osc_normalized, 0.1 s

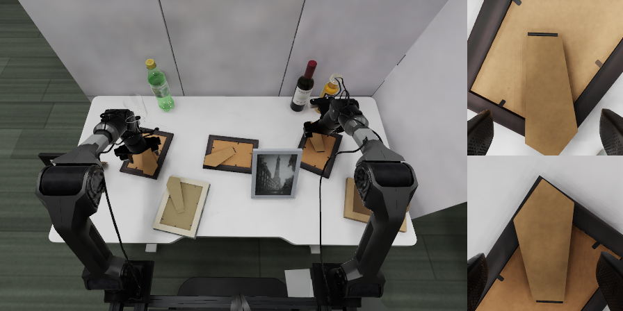R 490 -294 65, 25 3 -97, 18 -98 2, 84. L 379 323 64, -3 1 -100, 36 -93 -2, 81. Camera 3 -5 848, 44 2 -90, 3 -100 -1

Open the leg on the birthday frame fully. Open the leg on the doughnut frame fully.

[0.000, 0.000, 0.000, 0.000, 0.000, 0.000, -0.74, 0.000, 0.000, 0.000, 0.000, 0.000, 0.000, -0.68]
